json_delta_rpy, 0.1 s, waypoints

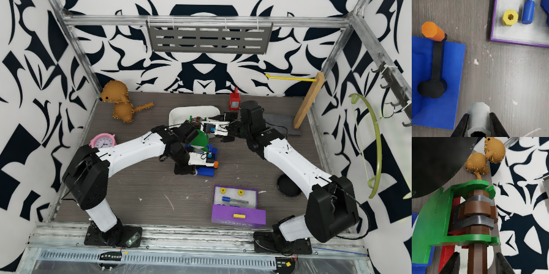R 347 -37 261, 50 76 -42, 71 -8 70, 34. L 232 27 110, -1 -34 -94, -100 1 1, 20. Camera -169 -36 925, 56 2 -82, 4 -100 0

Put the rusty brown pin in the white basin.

{"right": {"position": {"x": -0.3, "y": -0.2, "z": 0.5}, "rotation": {"roll": 0.1, "pitch": 0.3, "yaw": -0.5}}, "left": {"position": {"x": -23.3, "y": -18.5, "z": -37.5}, "rotation": {"roll": 17.3, "pitch": -0.4, "yaw": 2.7}, "grip": 0.00}}
